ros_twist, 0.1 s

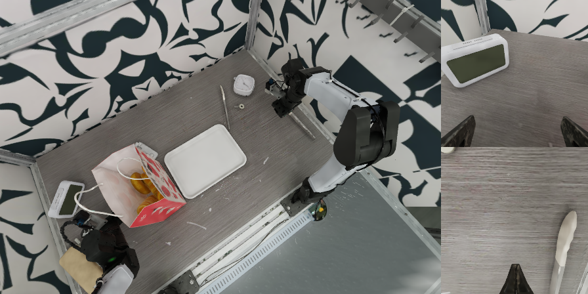R 332 -421 66, 12 1 -99, 5 -100 -1, 0. L 380 357 68, 90 19 -40, 22 -98 3, 92. Camera 149 -1 750, 26 -18 -95, -56 -83 0

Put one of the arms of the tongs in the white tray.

right_twist: {linear: {x: -0.060, y: -0.095, z: -0.006}, angular: {x: 0.00, y: -0.01, z: -0.03}}
right_gripper: {position: 0.034}
left_twist: {linear: {x: 0.000, y: 0.000, z: 0.000}, angular: {x: 0.00, y: 0.00, z: 0.00}}
left_gripper: {position: 0.092}
